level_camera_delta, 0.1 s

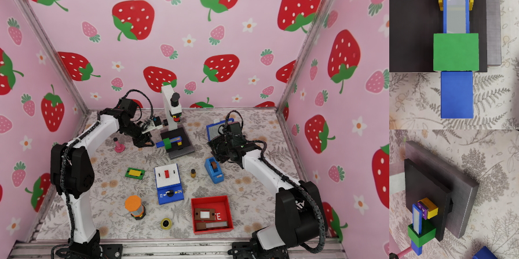R 68 728 510, -45 70 56, 40 71 -58, 41. L -206 757 571, 46 86 19, 35 2 -93, 50. Camera 884, 0 77 64, 100 1 0

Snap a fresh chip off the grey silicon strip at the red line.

R528527521482510476499 L494487493500500499501
